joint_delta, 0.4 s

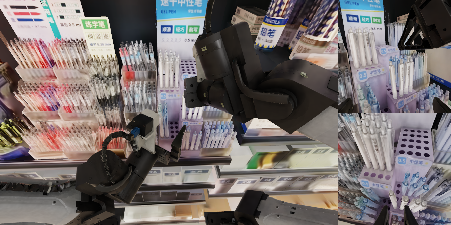R joints 45 55 64 -44 28 19, 258 -87 307, 85 17 -50, 18 -98 -1, 21. L joints -73 60 10 65 -40 11, 189 -12 249, 83 -52 20, -53 -85 -2, 93. Camera -84 -1 544, 72 -5 -69, -4 -100 2

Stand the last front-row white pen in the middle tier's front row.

R527481514445535517501
